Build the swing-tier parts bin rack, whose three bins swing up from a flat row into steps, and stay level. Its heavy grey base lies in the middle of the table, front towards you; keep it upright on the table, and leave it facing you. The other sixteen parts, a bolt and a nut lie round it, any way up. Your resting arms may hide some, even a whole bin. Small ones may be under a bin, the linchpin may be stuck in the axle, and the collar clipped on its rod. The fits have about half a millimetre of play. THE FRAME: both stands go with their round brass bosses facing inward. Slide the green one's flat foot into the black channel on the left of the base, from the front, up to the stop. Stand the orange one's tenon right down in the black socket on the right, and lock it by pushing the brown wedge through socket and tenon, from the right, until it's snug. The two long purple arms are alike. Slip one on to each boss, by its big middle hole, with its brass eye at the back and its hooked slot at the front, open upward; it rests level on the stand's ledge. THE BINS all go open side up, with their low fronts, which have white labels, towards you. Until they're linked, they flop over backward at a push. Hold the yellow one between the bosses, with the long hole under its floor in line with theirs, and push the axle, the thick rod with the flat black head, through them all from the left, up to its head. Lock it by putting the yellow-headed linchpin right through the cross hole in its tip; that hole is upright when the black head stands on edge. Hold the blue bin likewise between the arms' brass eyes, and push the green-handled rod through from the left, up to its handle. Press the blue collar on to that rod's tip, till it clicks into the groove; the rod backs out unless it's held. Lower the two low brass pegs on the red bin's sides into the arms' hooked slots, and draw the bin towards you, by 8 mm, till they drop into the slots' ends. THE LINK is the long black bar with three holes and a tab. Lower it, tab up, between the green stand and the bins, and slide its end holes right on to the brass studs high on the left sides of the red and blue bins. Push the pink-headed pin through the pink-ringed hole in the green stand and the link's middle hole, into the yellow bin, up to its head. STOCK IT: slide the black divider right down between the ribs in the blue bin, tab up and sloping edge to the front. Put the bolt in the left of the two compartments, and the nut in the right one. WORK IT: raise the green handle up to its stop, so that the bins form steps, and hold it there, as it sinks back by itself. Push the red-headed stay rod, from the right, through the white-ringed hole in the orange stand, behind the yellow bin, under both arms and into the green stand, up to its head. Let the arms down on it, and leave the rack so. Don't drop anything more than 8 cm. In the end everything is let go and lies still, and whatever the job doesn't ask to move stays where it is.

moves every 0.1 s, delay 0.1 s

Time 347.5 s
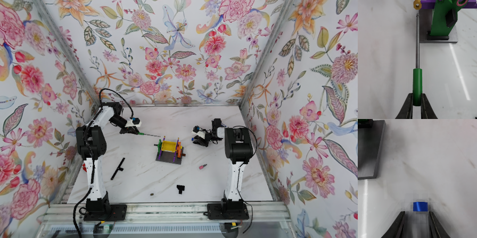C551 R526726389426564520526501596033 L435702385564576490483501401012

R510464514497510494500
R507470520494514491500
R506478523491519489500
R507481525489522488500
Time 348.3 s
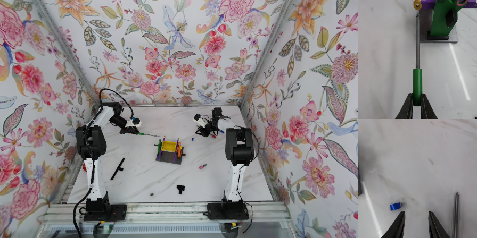C551 R532714400442576529553508584033 L435702385564576490483501401012

R510478523494529491500
R510475524495530491500
R510473524497530492500
R510472523498531493500
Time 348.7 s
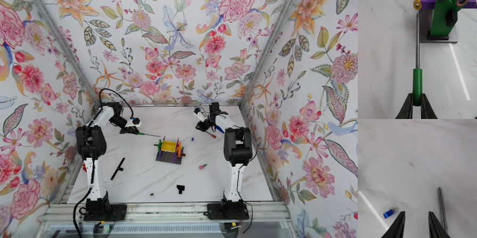C551 R534709407456582536573509568033 L435702385564576490483501401012

R511473521499531494500
R511473520499532495500
R513475519500532495500
R514478517501532496500
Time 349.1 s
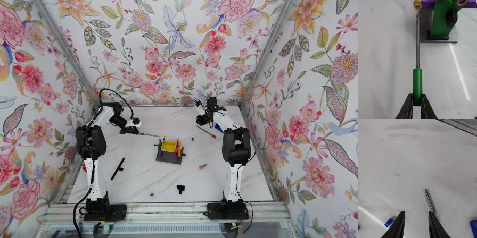C551 R536702411468585543587508549033 L435702385564576490483501401012

R519490512499532496500
R523499509498532496500
R528503508498532495500
R531505507498532495500
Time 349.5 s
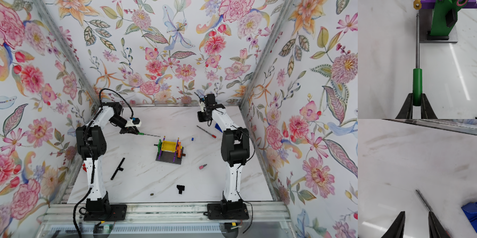C551 R540699414484587547598507520033 L435702385564576490483501401012

R531503507500532495500
R531501507501532495500
R529499507502532495500
R530499506503532495500
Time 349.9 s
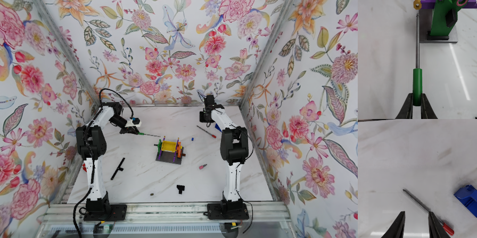C551 R547703414498589545600505494033 L435702385564576490483501401012

R530498505504532494500
R531498504505532494500
R531497504506532493500
R532496504507532493500
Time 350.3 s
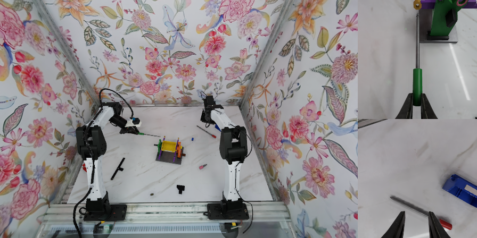C551 R553706413512590543595503468033 L435702385564576490483501401012

R533494504508532492500
R533493503508531492500
R527491504508524492500
R523494503507519493500
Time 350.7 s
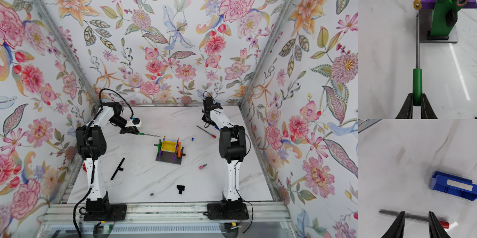C551 R559707412525588540584501445033 L435702385564576490483501401012

R520496503507516493500
R518499503506514493500
R517502503506512493500
R517504503505511493500
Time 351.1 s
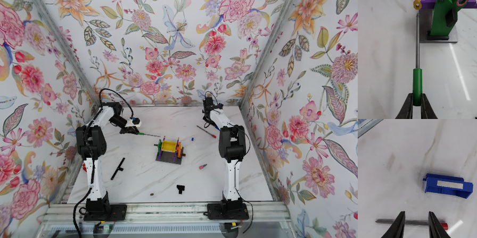C551 R561708412531587539577501436033 L435702385564576490483501401012

R516504503505511493500
R516503503506511493500
R515500503506509493500
R513497503505507494500
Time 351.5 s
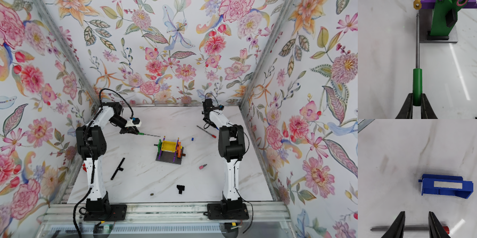C551 R563711412534586538573501432033 L435702385564576490483501401012

R512494505505506494500
R511493505505506494500
R511493505505505494500
R511493505505505494500
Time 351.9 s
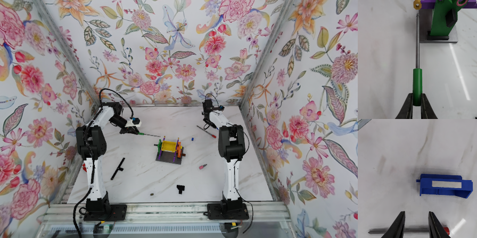C551 R563712411535586538572501430033 L435702385564576490483501401012

R511493505504505494500
R511493504504505494500
R511493504504505494500
R511492504504505494500
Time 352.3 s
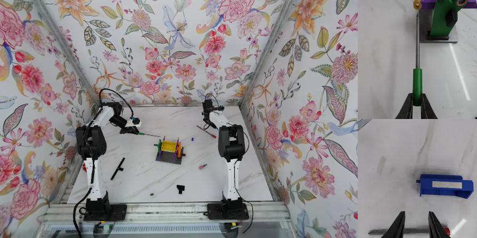C551 R563712411536586538571501430033 L435702385564576490483501401012

R511492504504504494500
R511492504504504494500
R511492504504504494500
R511492504504504494500
R511492504504504494500
R510493504504504495500
R508494503503503496500
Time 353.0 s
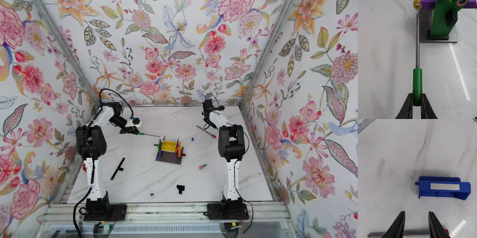C551 R565711412538584538570500429033 L435702385564576490483501401012

R505496502502502497500
R503497501
R501497501
R501498501
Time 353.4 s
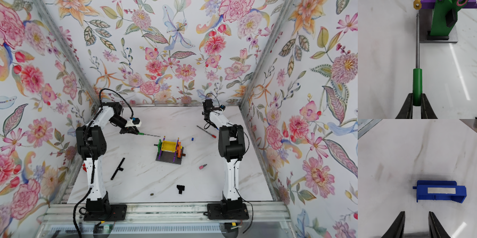C551 R566710412540583539569500428033 L435702385564576490483501401012

R501498501
R500498501
R500498501
R500498501
R500498501
R502503503
R504509504
R506515506
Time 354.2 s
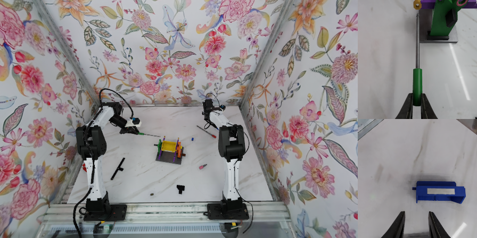C551 R566710412541582539569500428033 L435702385564576490483501401012

R507520506
R507521505
R506519504
R505516504
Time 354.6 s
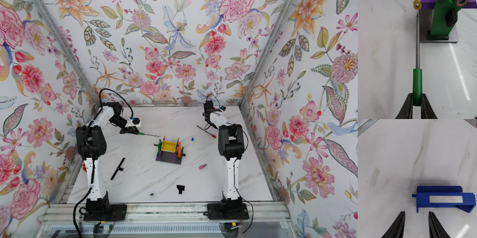C551 R568715415542582539568501427033 L435702385564576490483501401012

R504514503
R504513503
R503513502
R503513502
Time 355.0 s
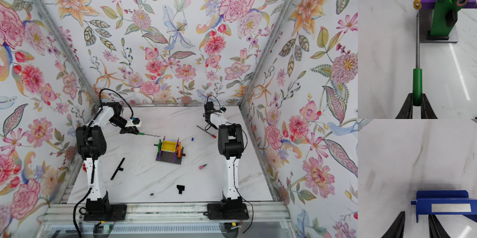C551 R569718416542582540568501426033 L435702385564576490483501401012

R503513502
R502511501
R501508500
R500506500
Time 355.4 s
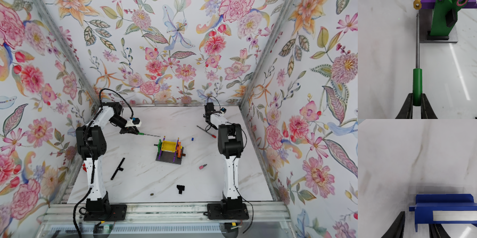C551 R571721417542582539567501426033 L435702385564576490483501401012

R499505499
R499505499
R499505498
R499505498
R499505498
R499505498
R499505498
R499505498
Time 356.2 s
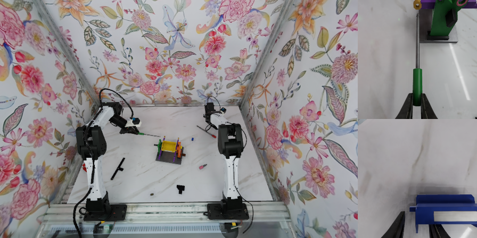C551 R571721417542581540568501426033 L435702385564576490483501401012

R499504499
R499503500
R499503500
R499502500
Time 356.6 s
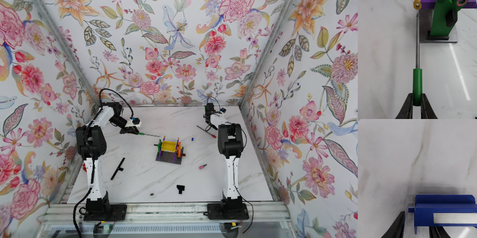C551 R571722417542582539568500427033 L435702385564576490483501401012

hold
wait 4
R500501500500500501468
R500501500500500501468
R500501500500500501486
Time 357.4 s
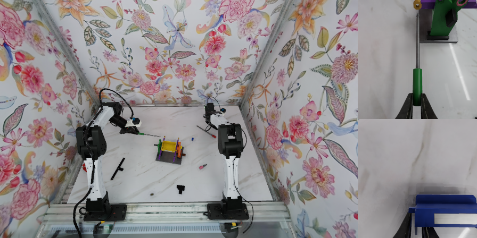C551 R570722417542582539569500427009 L435702385564576490483501401012

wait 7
R500482496500502503499
R501464493500504506499
R500461485499508512499
R500460479500512516499
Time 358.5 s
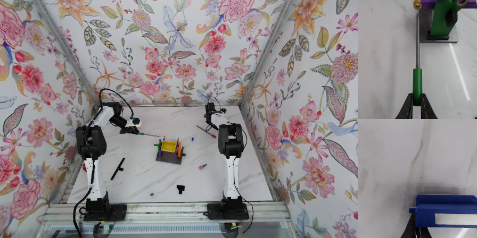C551 R571722416539584537568500426003 L435702385564576490483501401012

R498458476501515518499
R495459476502516519499
R493463474501517520499
R492466473500518520499
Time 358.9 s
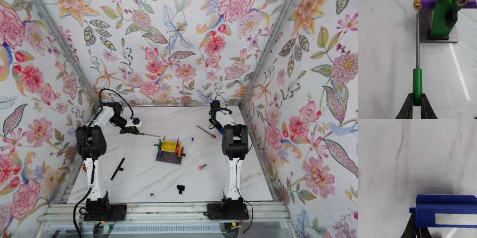C551 R571716409529591529556509418003 L435702385564576490483501401012

R492469471499518519499
R491470469498519519499
R490474468497519518499
R489478468497519518499
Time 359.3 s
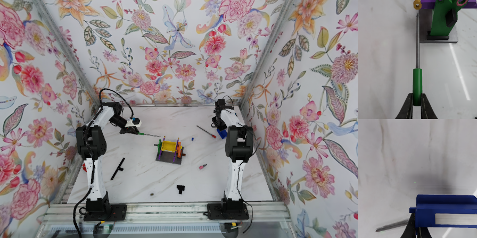C551 R570712401515596523539516409003 L435702385564576490483501401012

R489484468496519518499
R488488468496519518499
R488489470496520517499
R487488471496520517499
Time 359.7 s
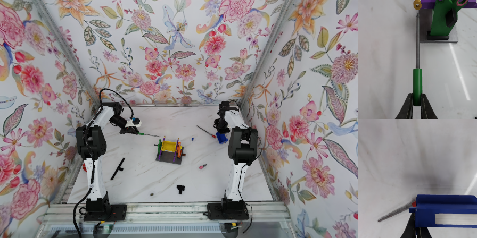C551 R568713392501599515518515403003 L435702385564576490483501401012

R486486474496520517499
R486486474495520517499
R486486474495520516499
R486486473494519515499
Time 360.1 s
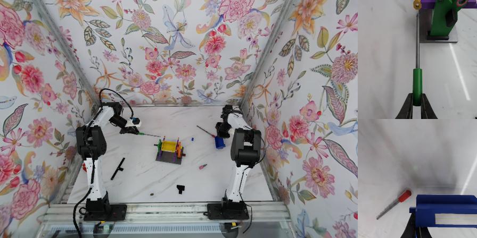C551 R565714384487599510497510401003 L435702385564576490483501401012

R488485480496514511499
R490488486497511508499
R492491490498508506499
R493494490499506505499
